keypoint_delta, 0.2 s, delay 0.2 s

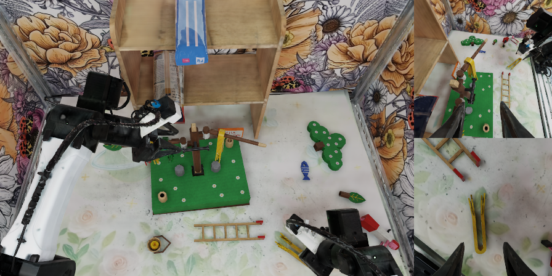R 271 840 184, -19 93 31, 66 -11 74, 52. L -69 591 360, 82 56 16, 19 0 -98, 45. Camera 926, 1 85 53, 100 -1 0

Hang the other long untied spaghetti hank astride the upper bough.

R513506496497500469487511478 L500500500501500495499499504
